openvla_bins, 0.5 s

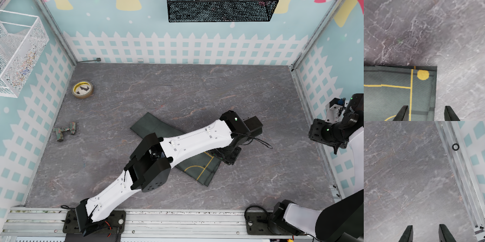R 461 48 701, 12 13 98, 94 31 -16, 31. L 142 134 763, 0 47 88, 84 47 -25, 40. Camera 781, 1 -50 -87

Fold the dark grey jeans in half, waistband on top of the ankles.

128 128 128 128 128 128 86 128 128 128 128 127 129 112
